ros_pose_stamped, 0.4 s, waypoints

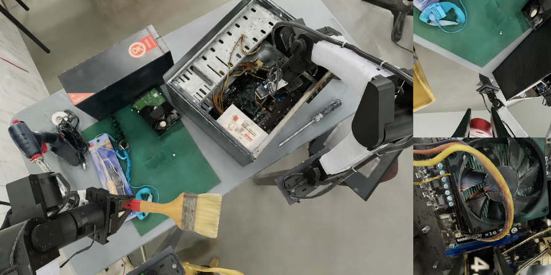R 319 -352 58, 5 22 -98, 99 8 7, 30. L 215 186 243, -4 -51 -86, 74 -59 32, 20. Camera 157 11 796, 17 -10 -98, -52 -86 0
right_pose: {position: {x: 0.3188, y: -0.3521, z: 0.0583}, orientation: {x: -0.672, y: -0.732, z: -0.097, w: 0.055}}
right_gripper: {position: 0.0302}
left_pose: {position: {x: 0.2152, y: 0.1858, z: 0.2434}, orientation: {x: 0.884, y: 0.385, z: -0.122, w: 0.235}}
left_gripper: {position: 0.0202}

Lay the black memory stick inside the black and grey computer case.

right_pose: {position: {x: 0.3211, y: -0.3477, z: 0.0434}, orientation: {x: -0.664, y: -0.738, z: -0.110, w: 0.053}}
right_gripper: {position: 0.0000}
left_gripper: {position: 0.0000}
